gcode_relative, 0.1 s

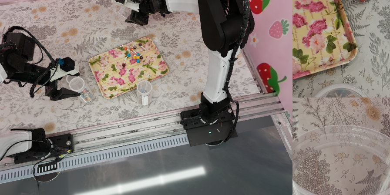R 456 -86 115, 47 62 -63, 89 -32 34, 55. L 175 147 121, -4 -71 -71, -100 5 1, 77. Camera -146 -33 710, 35 -8 -93, -20 -98 1

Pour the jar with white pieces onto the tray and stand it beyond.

T1 G91 G1 X13.2 Y1.5 Z-6.1 A7.0 B2.8 C2.3 S40.3
T2 G91 G1 X0.0 Y0.0 Z0.0 A0.0 B0.0 C0.0 S75.8
